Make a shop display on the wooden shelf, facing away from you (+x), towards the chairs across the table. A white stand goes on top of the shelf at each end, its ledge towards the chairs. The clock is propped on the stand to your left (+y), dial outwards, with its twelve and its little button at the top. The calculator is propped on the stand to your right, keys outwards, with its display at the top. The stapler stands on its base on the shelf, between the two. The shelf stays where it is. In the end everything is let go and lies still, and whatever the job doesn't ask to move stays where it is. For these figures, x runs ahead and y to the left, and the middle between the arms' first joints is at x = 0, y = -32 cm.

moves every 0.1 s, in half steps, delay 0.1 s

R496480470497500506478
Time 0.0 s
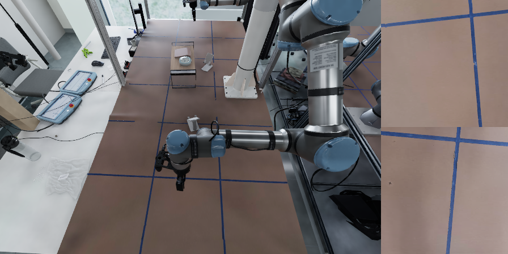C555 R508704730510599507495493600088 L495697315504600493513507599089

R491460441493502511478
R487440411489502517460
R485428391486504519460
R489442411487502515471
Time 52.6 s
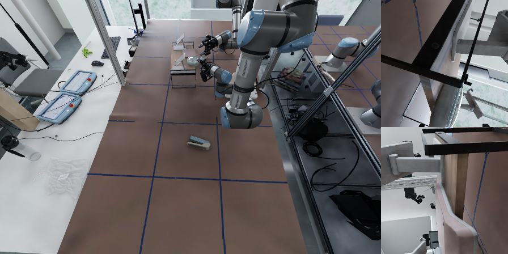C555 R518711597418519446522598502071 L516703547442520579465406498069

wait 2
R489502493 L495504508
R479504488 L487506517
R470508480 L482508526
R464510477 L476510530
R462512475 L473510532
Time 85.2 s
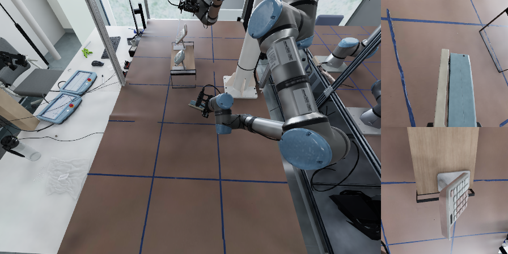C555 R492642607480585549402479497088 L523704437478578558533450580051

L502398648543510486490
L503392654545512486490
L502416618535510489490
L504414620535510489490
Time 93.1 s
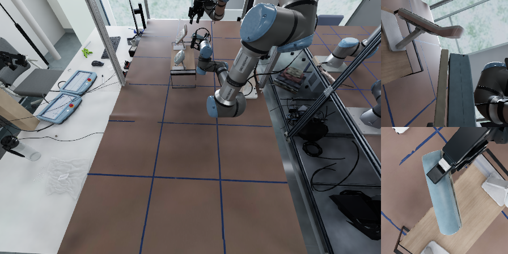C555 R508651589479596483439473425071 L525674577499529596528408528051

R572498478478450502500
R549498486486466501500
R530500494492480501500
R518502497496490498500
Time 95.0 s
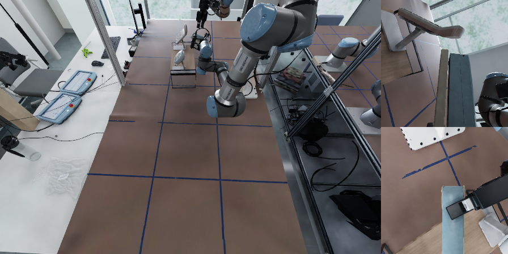C555 R516658584484594470456466417071 L525674577499529596528408528051

R495540486
R495536488
R495532488
R495530490
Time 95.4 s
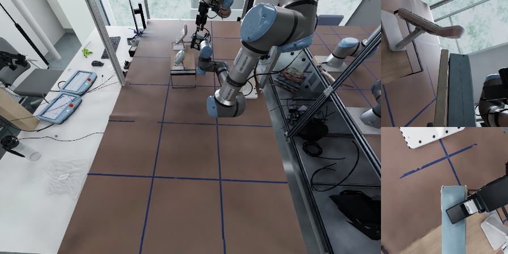C555 R516662583484594470456466417071 L525674577499529596528408528051

R495526490
R497524492
R497522492
R497520492
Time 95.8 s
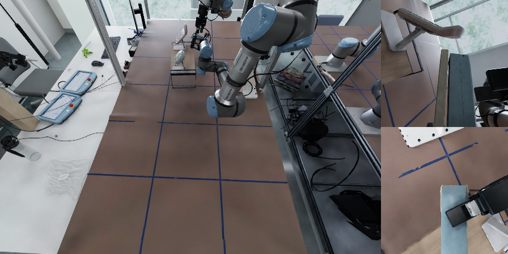C555 R515665582484594470456466417071 L525674577499529596528408528051

R498518494
R498516494
R498516494
R498514494
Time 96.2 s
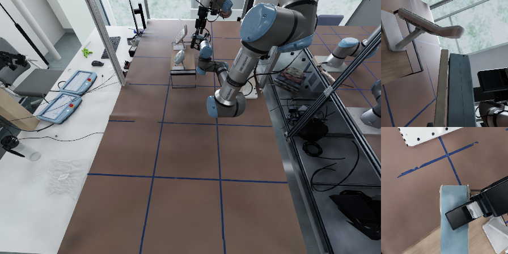C555 R515667581484594470456466417071 L525674577499529596528408528051

R498512496
R500512496
R500510496
R500508496
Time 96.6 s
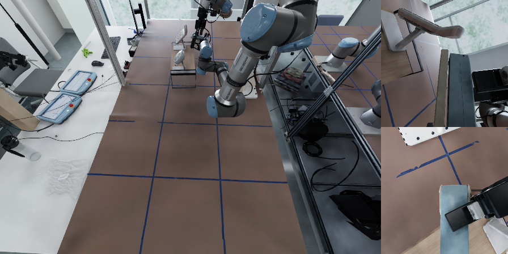C555 R515669581484594470456466417071 L525674577499529596528408528051

R500508496
R500508498
R500508498
R498510498
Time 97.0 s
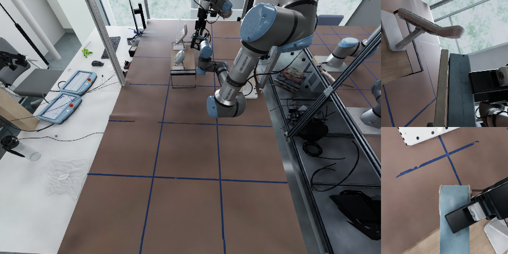C555 R515669580484594470456466417071 L525674577499529596528408528051

R498510496
R498510496
R500508496
R500504498
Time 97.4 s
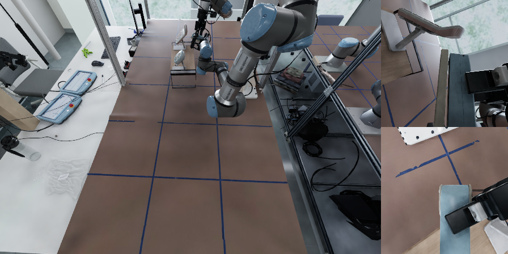C555 R514670580484594470456466417071 L525674577499529596528408528051

R502500500
R502498500500500500460
R500498500500500500460
R500498500500500500460
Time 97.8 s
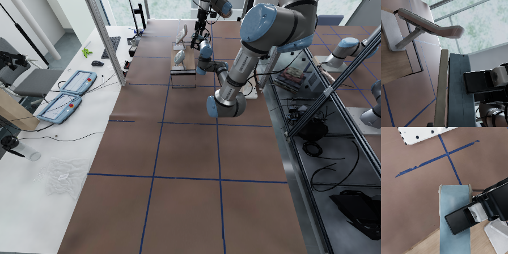C555 R514671580484594470456466417071 L525674577499529596528408528051

hold
R500498500500500500460
R500498500500500500460
R500498500500500500465
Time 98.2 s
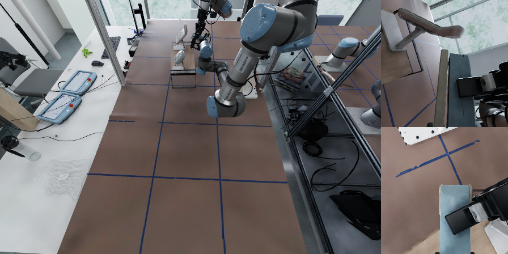C555 R514671580484594470456466417036 L525674577499529596528408528051

R500498500500500500465
R500500500500500500465
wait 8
L498500500498500498538
L498500500498500498538
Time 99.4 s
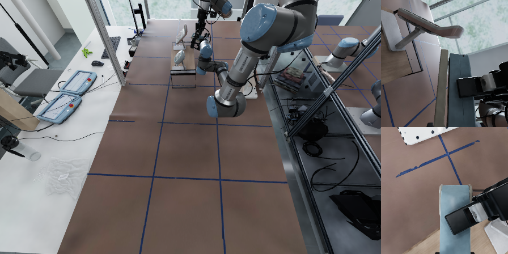C555 R514670580484594470456466417036 L525674577499529596528408528051

L498500500500500500538
L498500500500500500538
L498500500500500500537
L498496500500500500522
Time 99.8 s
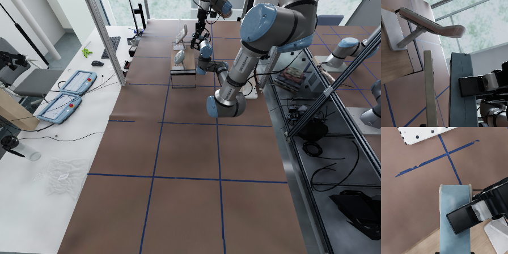C555 R514670580484594470456466417036 L525674577500530595527408529081

L498498500500500500507
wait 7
L501496488
L502494478
L501490466
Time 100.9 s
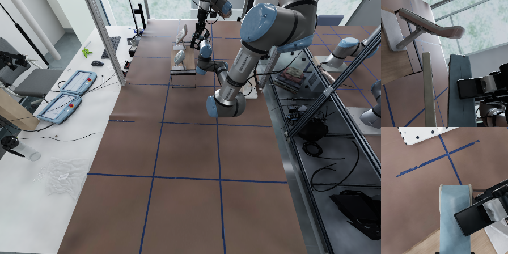C555 R514671580484594470456466417036 L525673576500530595527408529088

L500488458
L500486454
L500486452
L500488454
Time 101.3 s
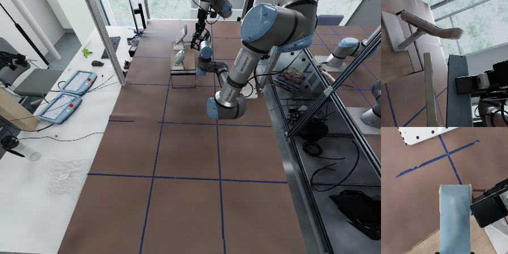C555 R514671580484594470456466417036 L525672572500530595527408529088

L500466450
L499444444
L499424438
L500410434
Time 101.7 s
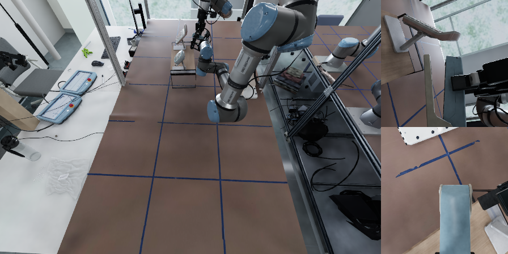C555 R514671580484594470456466417036 L525667565500530595527408529088

L500428448
L501448462
L500470478
L501486488
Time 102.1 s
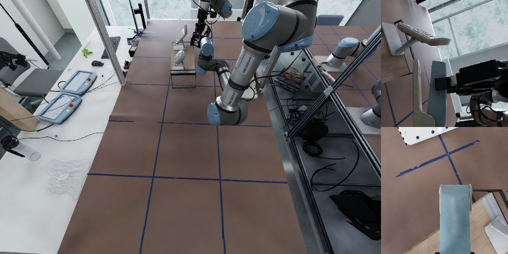C555 R514671580484594470456466417036 L525659560500530595527408529088

L500494494
L500498496
hold
hold
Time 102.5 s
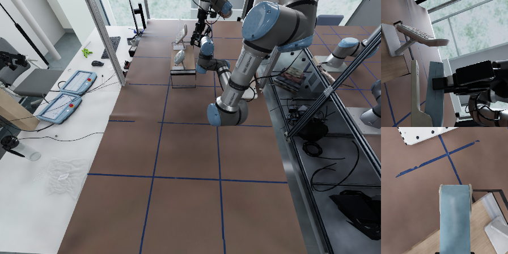C555 R514671580484594470456466417036 L525658559500530595527408529088

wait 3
R490504499502500500490
R480510500504500498490
R468516499508500495490
R462518499510500495490
R458520500510500495490
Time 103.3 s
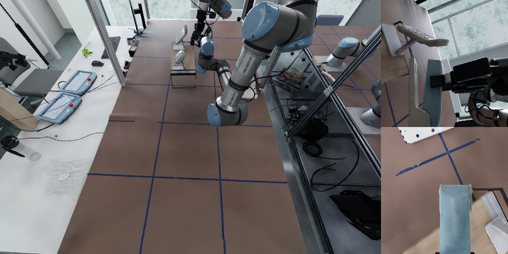C555 R512672580485595471455467417036 L525658559500530595527408529088

R456520500510500495490
R456522500510500495490
R464518501508500495490
R466518501510500495490
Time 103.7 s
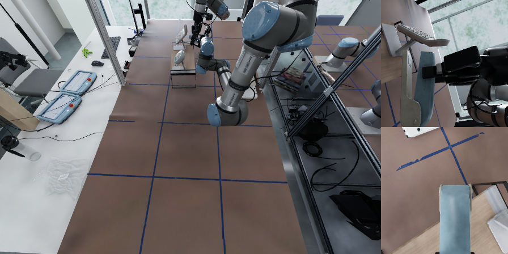C555 R507674580487596475455472415036 L525658559500530595527408529088

R464518499510500495490
R462518499510500495490
R458520500510500495490
R456520500510500495490
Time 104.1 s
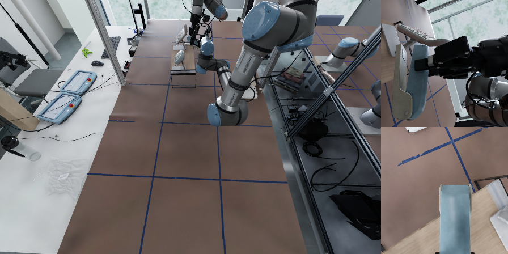C555 R503677579489597479454476414036 L525658559500530595527408529088

R456520500510500495490
R456522500512500495490
R466516501510500495490
R464516501510500495490
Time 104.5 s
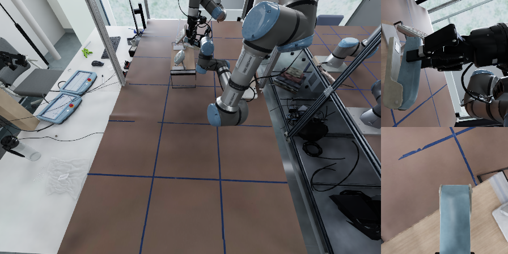C555 R497679579491598483454481413036 L525658559500530595527408529088

R464516499508500495490
R460518499510500495490
R458520500510500495490
R456520500510500495490
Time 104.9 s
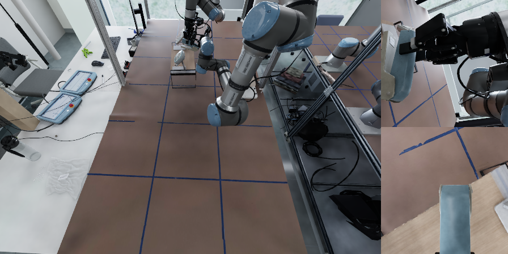C555 R494681579492599486454484413036 L525658559500530595527408529088

R456520500510500495490
R456520500510500495490
R466516499508500495490
R466518501510502495490
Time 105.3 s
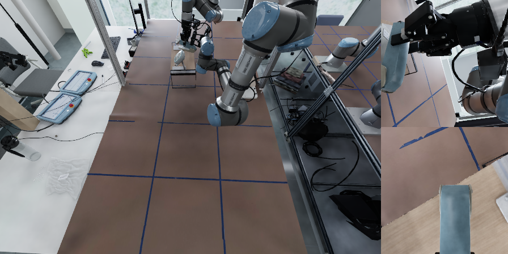C555 R488684579494599491454489412036 L525658559500530595527408529088

R466520501510502495490
R464524501510502495490
R462526501510500495490
R460526499512500495490
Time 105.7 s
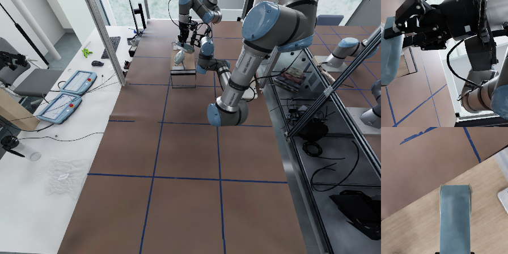C555 R485686579496600494453493412036 L525658559500530595527408529088

R458528500512500495490
R458528500512500495490
R468520501508500495490
R476526502506500498490
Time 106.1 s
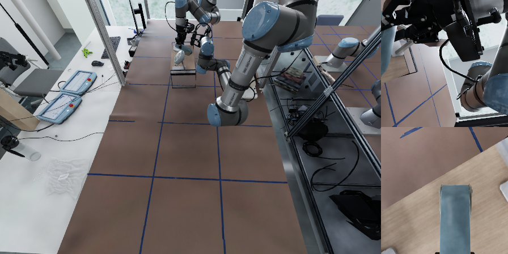C555 R479690578499600499453499412036 L525658559500530595527408529088

R484530501
R488538501
R490542501
R494548500
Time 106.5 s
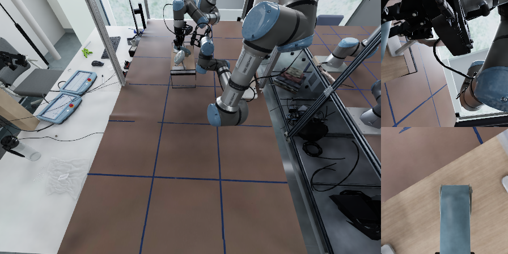C555 R477694578499600501453500412036 L525658559500530595527408529088

R494550500
R496552500
R498540500
R498534502
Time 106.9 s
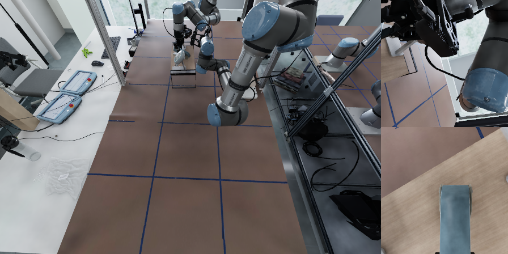C555 R476699578499600501453500412036 L525658559500530595527408529088

R500528502
R500520502
R500514502
R500510502500500500531
